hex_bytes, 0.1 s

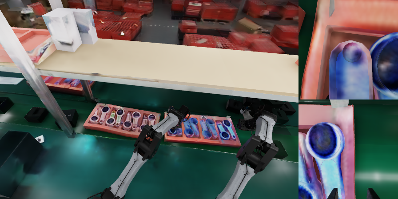R 628 780 532, 3 91 41, 100 1 -9, 34. L 181 846 583, -3 89 45, 100 0 6, 32. Camera 871, 2 71 70, 100 -3 0

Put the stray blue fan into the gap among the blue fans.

800800800800800800A618118148017EC8167F880F
